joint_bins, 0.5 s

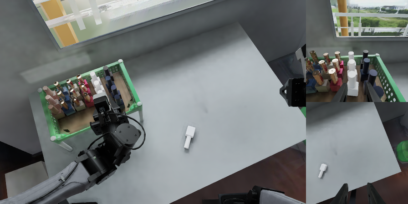R joints -14 78 100 -84 -6 -11, 283 -355 321, 48 1 -88, 0 -100 -2, 32. L joints -53 74 40 8 -66 -26, 314 155 234, 95 26 -17, 27 -96 3, 30. Camera 31 23 878, 39 -2 -92, -5 -100 0

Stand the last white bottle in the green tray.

128 128 128 128 128 128 89 90 139 165 33 144 71 107
